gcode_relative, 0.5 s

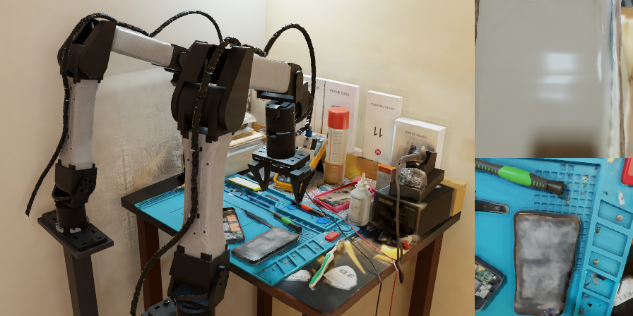R 306 -121 126, 8 2 -100, 15 -99 0, 84. L 459 288 148, 58 9 -81, 5 -100 -7, 92. Camera -397 -781 592, 61 70 -38, 75 -66 0

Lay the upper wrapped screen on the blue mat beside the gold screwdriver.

T1 G91 G1 X-0.2 Y-0.3 Z3.6 A0.1 B-0.8 C0.1 S83.6
T2 G91 G1 X0.3 Y-0.3 Z0.2 A-0.1 B0.1 C0.0 S93.2
